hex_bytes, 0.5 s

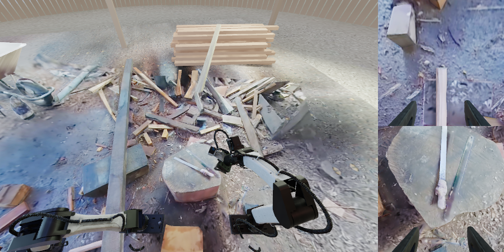R 151 778 383, -46 86 22, 45 1 89, 58. L -699 979 5, -39 91 -11, -26 1 97, 58. Camera 1157, -1 75 66, 100 2 0

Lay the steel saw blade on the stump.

80080080080080080060080E7FB7EF7F77FC7FB602
